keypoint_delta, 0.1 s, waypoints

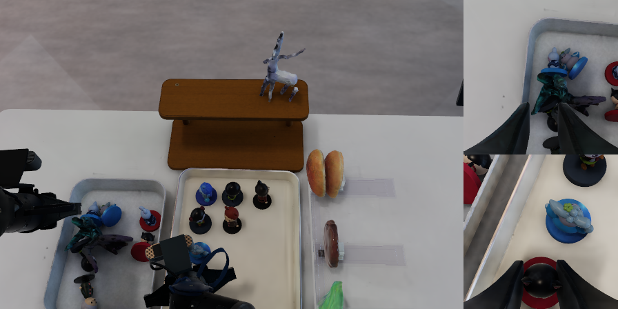R -112 823 249, -13 88 47, 95 -1 30, 23. L -334 681 321, -2 90 43, 100 0 5, 21. Camera 866, -4 85 53, 100 4 0

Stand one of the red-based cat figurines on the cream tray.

R502502502485498499515498507 L500500500504500500495500500
